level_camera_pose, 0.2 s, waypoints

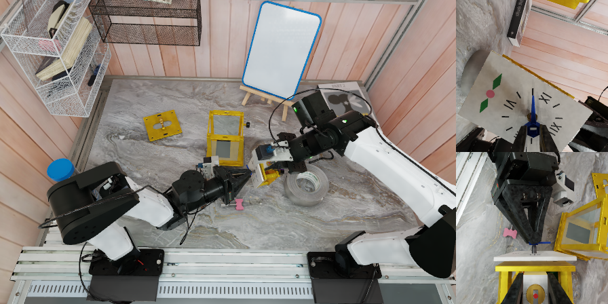R 121 627 365, -62 78 6, -24 -25 94, 20. L 69 683 363, 87 8 49, -7 -96 29, 12. Camera 839, 2 84 54, 100 -2 0
R530657341438578506476475594020 L517671341587508549493404529012

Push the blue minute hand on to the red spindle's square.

R530657341438579504476476594000 L515671340587508548493404529000
